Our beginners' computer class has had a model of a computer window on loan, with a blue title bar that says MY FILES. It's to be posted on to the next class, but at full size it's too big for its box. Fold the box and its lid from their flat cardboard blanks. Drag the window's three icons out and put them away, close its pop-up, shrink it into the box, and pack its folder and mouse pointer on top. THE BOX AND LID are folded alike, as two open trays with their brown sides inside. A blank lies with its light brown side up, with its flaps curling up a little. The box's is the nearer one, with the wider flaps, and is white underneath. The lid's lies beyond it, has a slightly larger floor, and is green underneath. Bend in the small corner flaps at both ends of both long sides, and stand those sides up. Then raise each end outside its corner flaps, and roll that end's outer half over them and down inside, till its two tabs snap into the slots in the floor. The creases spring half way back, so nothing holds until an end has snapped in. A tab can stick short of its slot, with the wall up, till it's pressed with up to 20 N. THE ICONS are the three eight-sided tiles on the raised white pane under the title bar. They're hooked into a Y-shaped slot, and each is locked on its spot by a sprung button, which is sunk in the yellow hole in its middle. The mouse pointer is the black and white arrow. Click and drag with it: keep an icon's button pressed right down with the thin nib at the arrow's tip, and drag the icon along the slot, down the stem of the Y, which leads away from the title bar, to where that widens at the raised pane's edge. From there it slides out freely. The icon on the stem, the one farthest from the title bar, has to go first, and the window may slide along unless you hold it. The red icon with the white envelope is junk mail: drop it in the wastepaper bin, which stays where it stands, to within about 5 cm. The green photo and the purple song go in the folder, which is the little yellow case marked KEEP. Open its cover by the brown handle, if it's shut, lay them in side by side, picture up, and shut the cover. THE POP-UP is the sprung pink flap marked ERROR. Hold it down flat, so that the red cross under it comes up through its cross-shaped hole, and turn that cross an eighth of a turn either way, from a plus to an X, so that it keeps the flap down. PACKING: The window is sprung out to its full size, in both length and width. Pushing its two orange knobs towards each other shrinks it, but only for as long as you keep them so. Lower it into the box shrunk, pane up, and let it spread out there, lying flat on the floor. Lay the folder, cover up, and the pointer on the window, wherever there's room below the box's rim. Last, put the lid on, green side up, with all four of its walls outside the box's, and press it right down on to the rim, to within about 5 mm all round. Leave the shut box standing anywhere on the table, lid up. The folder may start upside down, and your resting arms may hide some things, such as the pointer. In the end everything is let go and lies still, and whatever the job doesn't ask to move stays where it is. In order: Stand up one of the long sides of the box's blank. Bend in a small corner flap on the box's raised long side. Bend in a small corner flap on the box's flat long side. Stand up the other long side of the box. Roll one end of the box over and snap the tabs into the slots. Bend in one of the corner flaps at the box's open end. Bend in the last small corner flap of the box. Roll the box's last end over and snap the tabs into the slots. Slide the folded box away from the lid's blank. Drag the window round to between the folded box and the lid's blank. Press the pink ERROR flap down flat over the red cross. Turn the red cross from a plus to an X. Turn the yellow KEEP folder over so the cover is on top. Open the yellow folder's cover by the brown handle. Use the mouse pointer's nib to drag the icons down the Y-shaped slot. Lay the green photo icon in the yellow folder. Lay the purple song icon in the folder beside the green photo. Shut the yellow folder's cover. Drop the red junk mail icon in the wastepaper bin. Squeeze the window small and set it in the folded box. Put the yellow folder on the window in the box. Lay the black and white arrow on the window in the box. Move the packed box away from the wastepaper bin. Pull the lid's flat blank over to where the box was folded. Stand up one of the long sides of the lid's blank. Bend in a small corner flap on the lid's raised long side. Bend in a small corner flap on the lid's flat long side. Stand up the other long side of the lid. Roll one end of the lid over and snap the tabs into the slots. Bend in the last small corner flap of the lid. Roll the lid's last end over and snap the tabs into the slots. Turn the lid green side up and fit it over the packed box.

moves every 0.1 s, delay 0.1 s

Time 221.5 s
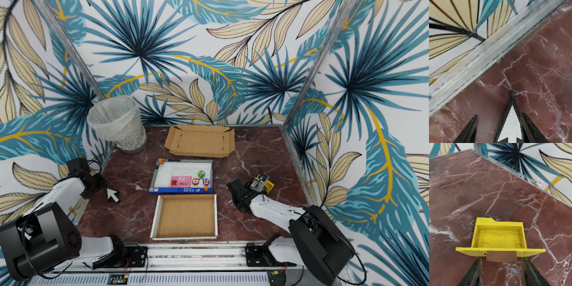C552 R560683328562550560572494431045 L360683329464589529563501578046

R497491504505501505495
R497489506507502505492
R497488506507502504492
R498488506507502504494
R497488507507502504500
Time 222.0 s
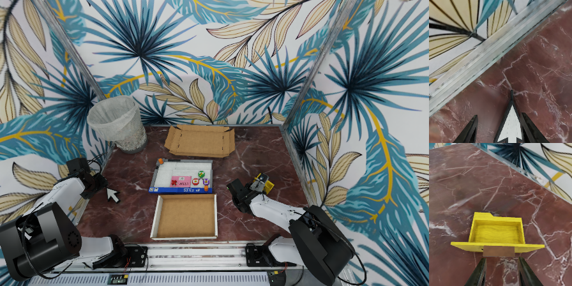C552 R560684327562553559572493431035 L360683329464589529563501578046

R497488507507501504500
R497488507508501504500
R497488507508501504500
R497489507507501504495
R497489507507501504495
R498489506507501504492
R498489507507501504492
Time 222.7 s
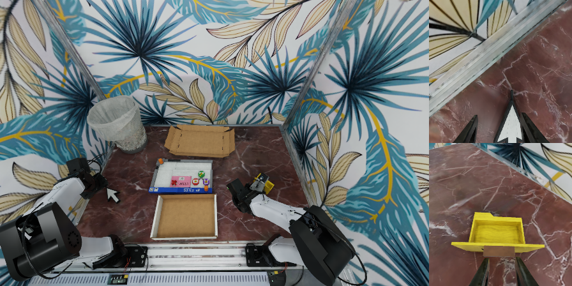C552 R560684327561553559572493431028 L360683329464589529563501578046

R498489507507501504494
R498489506507501504500
R497489506507501503500
R497489506507501503500
R498489506507501503500
R498489506507501503500
R497489506507501503500
R497489506507501503500
R498489506507501503500
R496490504513501498500
R493492502518501492500
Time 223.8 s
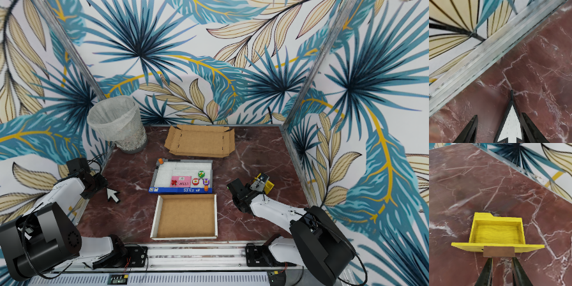C552 R560683327561553559572494431021 L360683329464589529563501578046

R494494499522501488500
R496495497523502486500
R500488500522504491500
R500484503519504496500
R501483504515503500500
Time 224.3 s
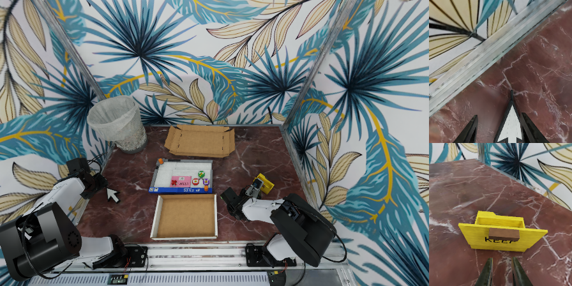C552 R558686326566536566572492432021 L360683329464589529563501578046

R500485503512502500500
R500488502510502500500
R501489501508501500500
R500490501508501500500
R500490501507501500500
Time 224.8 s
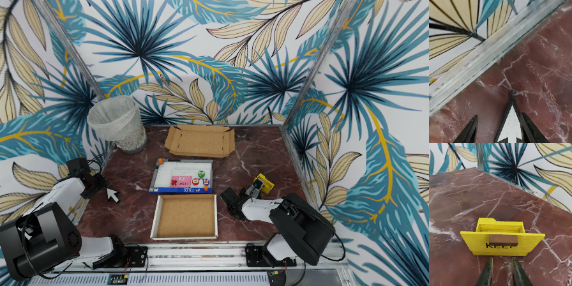C552 R558685327567533567571496430021 L360683329464589529563501578046

R501490500507501499500
R501490500507501499500
R501490500507501499500
R500491500507501500500
R500491500507501500500
R500492500506501500500
R501493500505501500500
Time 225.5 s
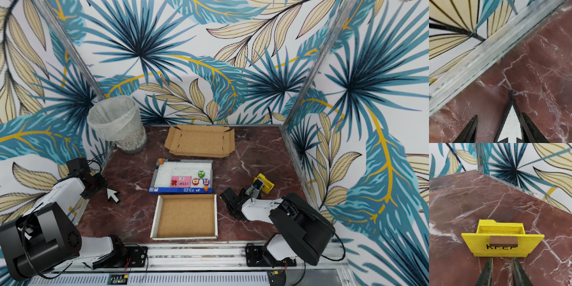C552 R558684327567531567571497430021 L360683329464589529563501578046

R501493500504500500500
R500493500504500500500
R500494500504500500500
R500493501504500500500
R500493501504500500500
R500493501504500500500
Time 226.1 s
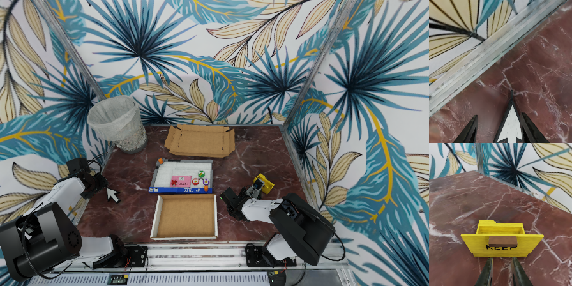C552 R558684327567531567571498430021 L360683329464589529563501578046

R500493500504500500500
R501493500504500499500
R501493500504501499500
R501491500504501500513
R500489500504500500513
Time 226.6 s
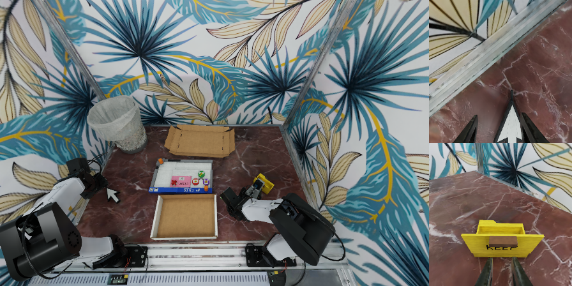C552 R558684327567531567571498430024 L360683329464589529563501578046

R500487501503500501520
R500485502503500502513
R502487504499500505507
R503489506494499509500
R502492507493499509500
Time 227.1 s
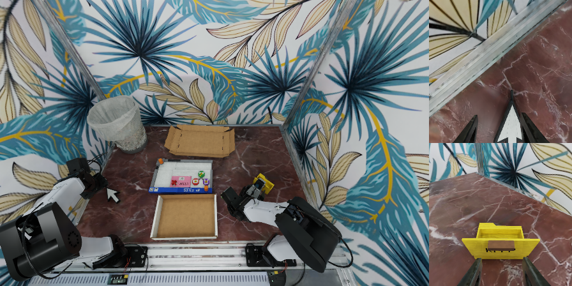C552 R559682327567532567571499430046 L360683329464589529563501578046

R501494508491498511500
R499496508489497512500
R499497507490497511500
R496496506494497508500
R495498504497497505500
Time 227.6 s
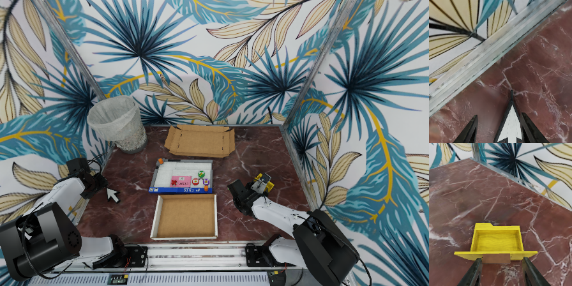C552 R561680328563547562571499429046 L360683329464589529563501578046

R496497504499498504500
R496495505501499503500
R497494505502499503500
R497493505503499503500
R497493505503499503500
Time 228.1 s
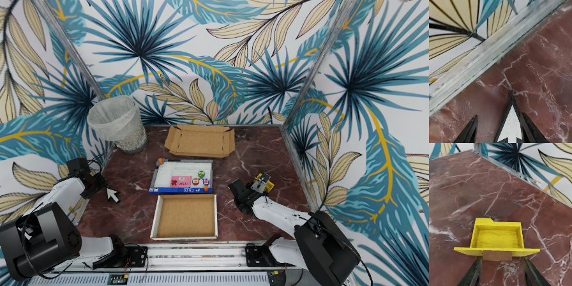C552 R561681328561550561572496431046 L360683329464589529563501578046

R497493505503500503500
R497493505503500503500
R497493505503500503500
R497493506503500504500
R497493506504500504500
R497492506504500504500
R497492506504500503500
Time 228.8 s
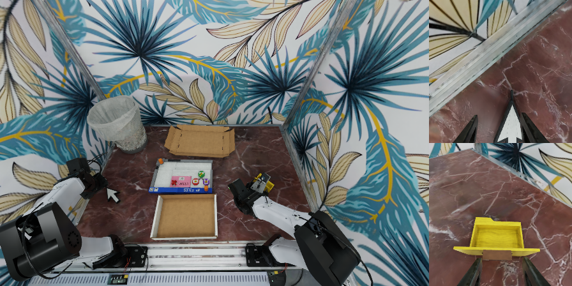C552 R561681327561551561572496431046 L360683329464589529563501578046

R497492506504500503500
R497492506504500503500
R497492506504500503500
R497492506504500503500
R497492506504500503500
R497493505503500503500
R498496504
R499499502
hold
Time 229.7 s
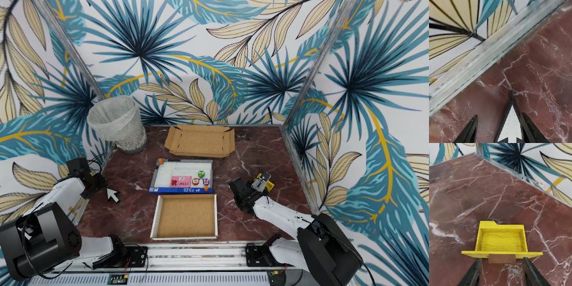C552 R560679329560550563572500431046 L360683329464589529563501578046

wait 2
R500501500500500500495
R500500501500500500495
R500500501500500500492
R500500501500500500492
R500500501500500500492
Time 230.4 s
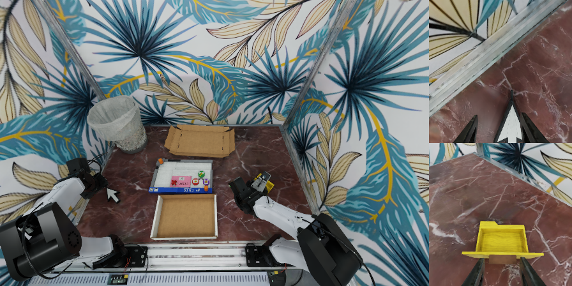C552 R560679329560550563572500431038 L360683329464589529563501578046

R500500501500500500492
R500500501500500500492
R500500501500500500492
R500500501500500500495
R500500501500500500495
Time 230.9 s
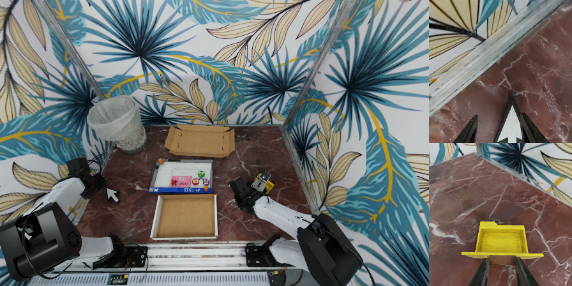C552 R560679329560550563572500431030 L360683329464589529563501578046

R499501499503500497506
R498502498506500494500
R497503496509500492500
R499505493510501489500
R501504492511502488500
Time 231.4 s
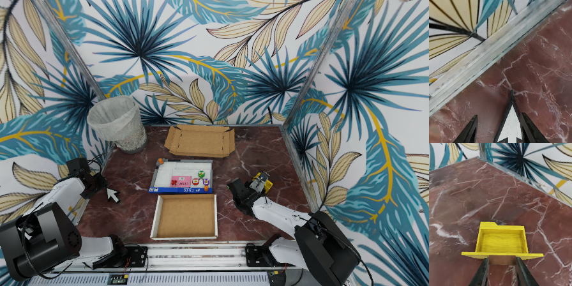C552 R558680330560546566573501432030 L360683329464589529563501578046

R502504492512503488500
R502504492512503489500
R503504492511502489500
R504503492508502492500
R504502493505502495500
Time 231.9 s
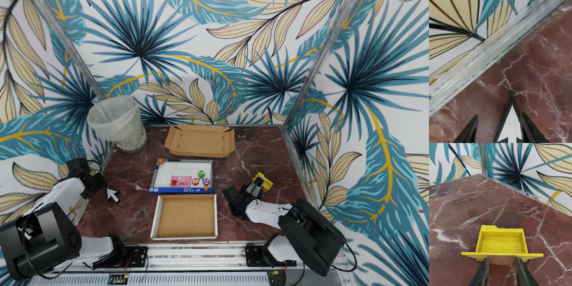C552 R557680329565530570573501432030 L360683329464589529563501578046

R504502494503501496500
R504502493502501496500
R504502493502501496500
R504503493501501496500
R504503493501501496500
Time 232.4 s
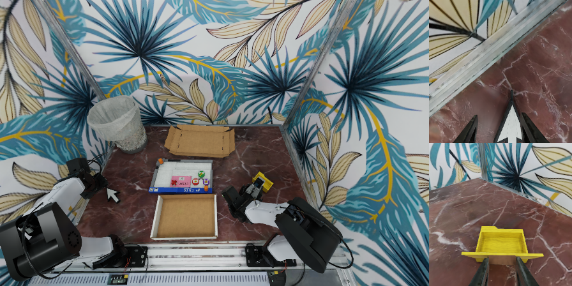C552 R558680329566527570572502431030 L360683329464589529563501578046

R504503493501501496500
R504503493500500496500
R504503493500500496500
R504503493500500496500
R504503493500500496500
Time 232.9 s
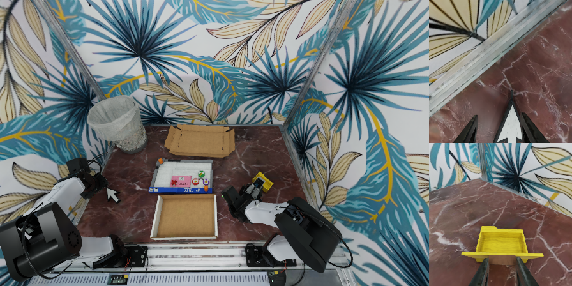C552 R558680329566527570572503431030 L360683329464589529563501578046

R504503493500500496500
R504503493500500496500
R504503493500500496500
R503502495500500497514 L509500495498500497500
R502501497500500498507 L519501490495500493500
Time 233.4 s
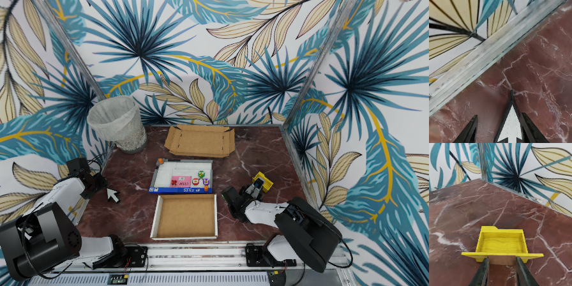C552 R558680329566527570572503431032 L360683329464589528563501578046

R501500498500500499518 L527501486492500490500
R501500499499500500513 L532499485492499489500
R498494497495500503509 L533497485492499488500
R495488494491499507500 L533497483492498488500
R496478494486499512500 L534498482491498487500
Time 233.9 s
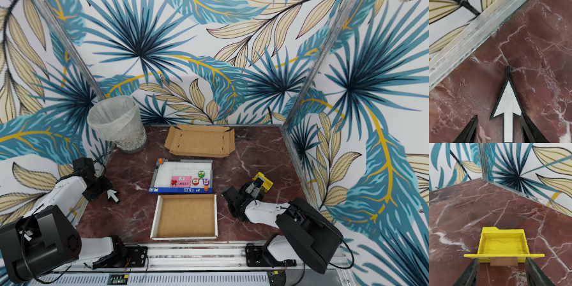C552 R557679330565529570572504431052 L369684324473594520564502577046

R501477490481499514500 L535499482490498487500
R507474489473498516500 L525498486493498490500
R510473490468497518500 L516498491496498493500
R499484492468487516500 L508498494498498496500
R484499492470476514500 L505497498499499497500
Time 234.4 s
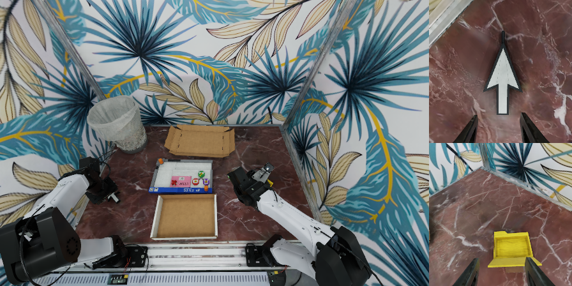C552 R556661333554554564570513430052 L377684319483598511564502577046

R472513492472466512500 L504496499
R466514497476463512500 L503496500
R463506503481462514500 L503496500
R460501506484461516500 L503497500
R458499506485460517500 L503497500
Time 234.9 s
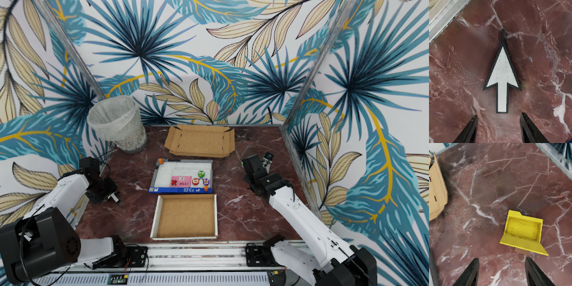C552 R549660333521578559588511453052 L378684319484598511564502577046

R456500505485460517500 L503497500
R453508504482461518500 L503497500
R451514502481462520500 L503497500
R450518501479464521500 L502497500
R450518499479465522500 L502498500
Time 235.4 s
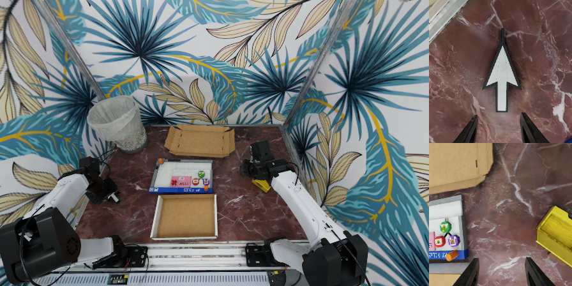C552 R537660338482588544596526488052 L378684319485598511563502577046

R450516499479466522500
R451515498479467523500
R453514496478468523500
R454514494477468523500
R467508490482477518500
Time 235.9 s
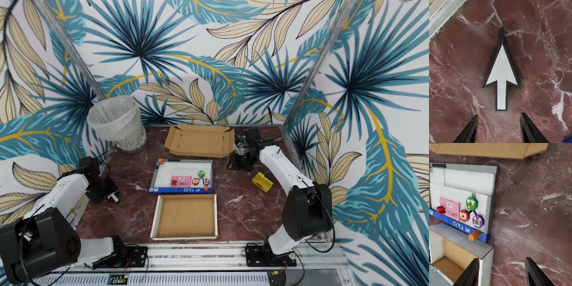C552 R522667344451587509587547514052 L378683319485598511563501578046

R479503485488486513500
R488498481492492508500
R492497484494495506500
R493498488495497505500
R493498490495498504500
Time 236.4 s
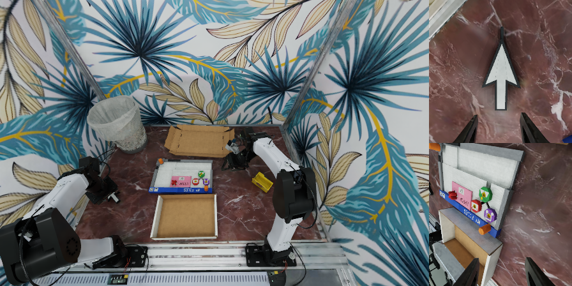C552 R517669343443582494579557522052 L378683319485598511563501578046

R494498491495498504500
R494498491496498504500
R494498492496499504500
R494499492496499504500
R494499492496499504500
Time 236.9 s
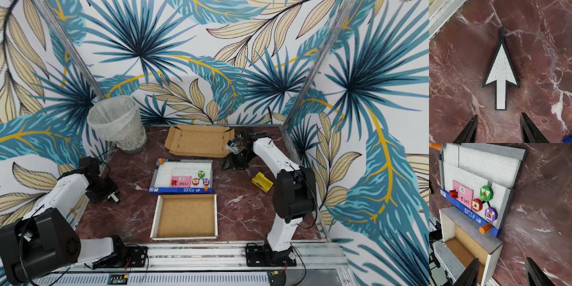C552 R516668343443582493579557522052 L378683319485598511563501578046

R494499492496499504500
R494499492495499504500
R494499491495499504500
R494499492495499503500
R494499492496499503500
R494499492496499503500
R494499492496499503500
R495499492496499503500
R495499492496499503500 L500507500
R495499493496499503500 L501515500
R496499493496499503500 L502522499
R496499494496499503500 L502527497
R496500494497499503500 L501524497
R495500494497499503500 L500522498
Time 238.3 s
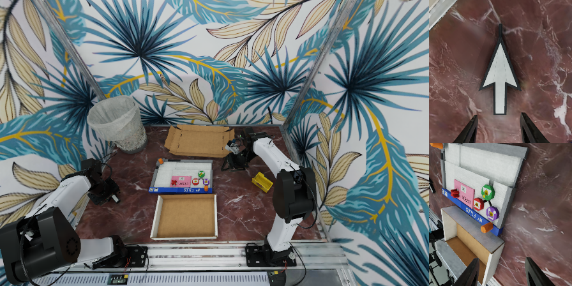C552 R516668342442581492578558522052 L379687319485598512563501577046

R495500495497499503500 L500520499
R496500495497499502500 L501520498
R496500495497499502500 L501518497
R496500495497499502500 L501518496
R496500495497499502500 L501518495
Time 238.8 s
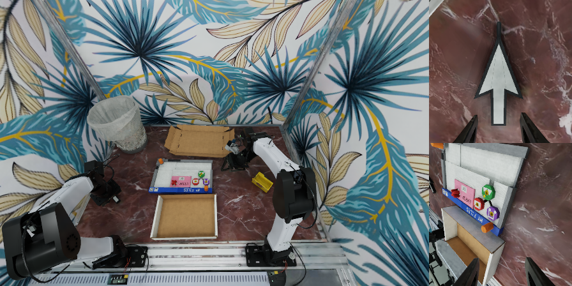C552 R516668342442581492578558522052 L379690320485598513563500577046

R496500495497499502500 L501520495
R496500495497499502500 L501517495
R496500495497499502500 L501514495
R497500496497499502500 L501512495
R497501497 L502511494
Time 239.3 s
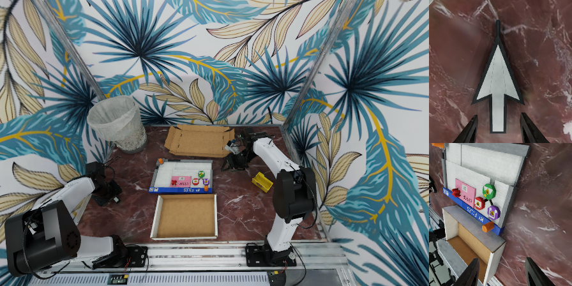C552 R516668342441580491578559521052 L379693320485598513563500577046

R498501498 L502512493497499499500
R498502499 L502512493497499499500
R499502499 L502511493497499499500
R499502500 L502511493497500499500
R499502500 L502511493497500499500
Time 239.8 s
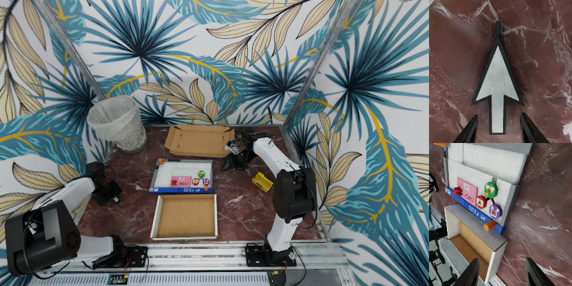C552 R516667341440580490577560521052 L378693321484598513563499578046

R499502500 L502511493497500499500
R499503500 L502511493497500499500
R499503500 L502511493497500499500
R499503500 L502511493497500499500
R499503500 L502509494497500499500
R499503500 L501505497
R499503500 L500502499
R499503500
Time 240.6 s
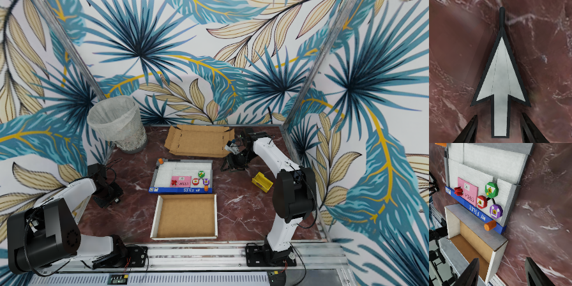C552 R515667341440580490577560521052 L379695319485598511563501578046

R499502500
hold
hold
L500501499499500500487
L500501499499500500487
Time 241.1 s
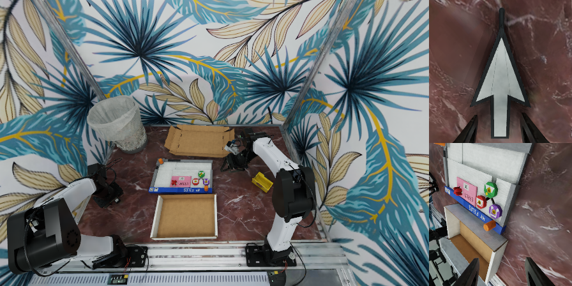C552 R515668341440580490577560521052 L379695319485598511563501578044

L500500499499500500493
L499500500
hold
hold
L499499500500500501483
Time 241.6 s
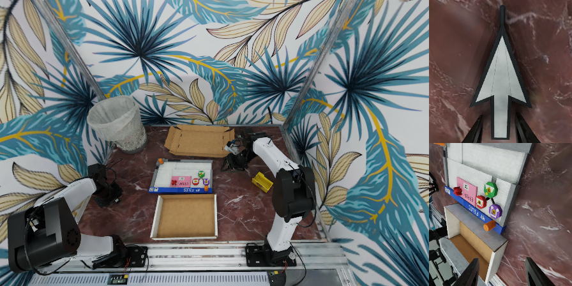C552 R515668341440580489577560520052 L379696319486598510563501578034

L499499500500500501483
L499499500500500501491
hold
hold
hold
L499499500500500500480
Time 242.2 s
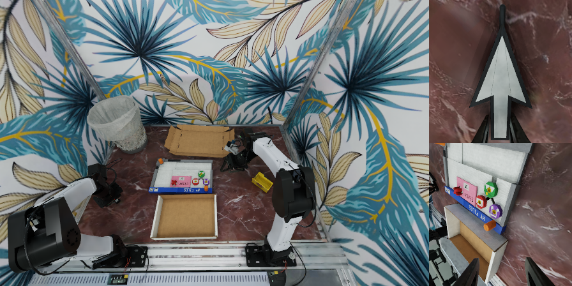C552 R515668341440580489577560521052 L379696319486598510563501578020

L499499500500500500480
L499499500500500500481
L499499500500500500481
L499499500500500500481
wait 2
L499495500500494500490
L500491500500489500490
L500491503501478501490
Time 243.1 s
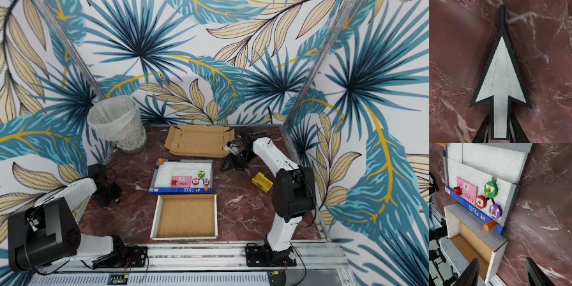C552 R515668341440580489577560521052 L379696319486598510562501579020

L499492505501470501490
L500494505501464501490
L499497504500460500490
L500499502500459500490
L500499502500458500490
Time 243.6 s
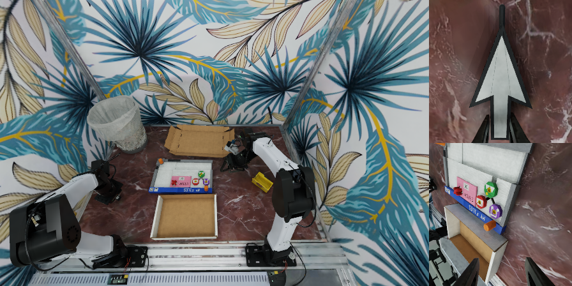C552 R515668341440580489577560521052 L379694321483598505531500595020

L500499501500458500490
L500498501499457501490
L500502499499464501490
L501506497498471501490
L500506495498481501490
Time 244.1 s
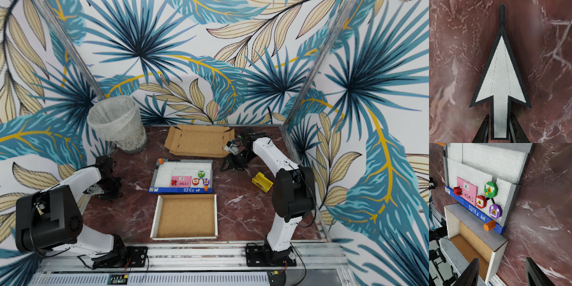C552 R515668341440580489577560521052 L379694322483598498485499599019

L500503495498489501490
L500500497498494501490
L500499497498496501490
L500499497498498501490
L500500497
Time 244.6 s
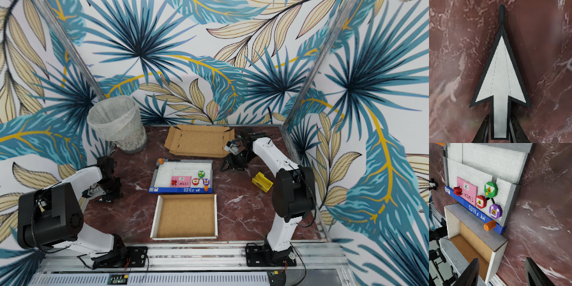C552 R515668341440580489577560521052 L379696321483599496473499596019

L500500497
L500500497
L500499497
L500500497
L500500497
L500500497
L500500497
L500500497
L500500498
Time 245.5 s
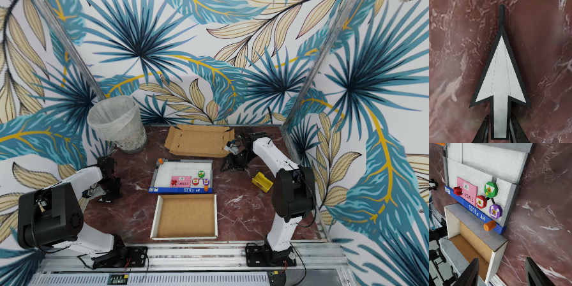C552 R515668341440580489577560521052 L379696321483598496473500596019

hold
hold
hold
hold
L500499500500500500508
hold
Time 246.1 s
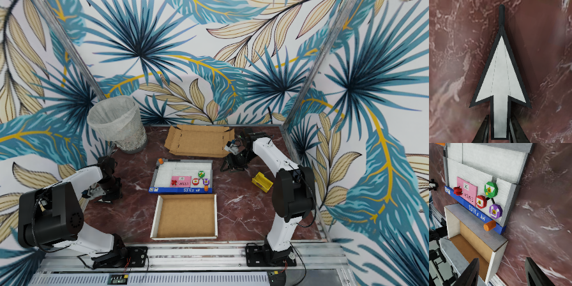C552 R515668341440580489577560521052 L379696321482598494473501596019

hold
hold
hold
L500500500500500500514
L500500500500500500514
L500500501500500500509
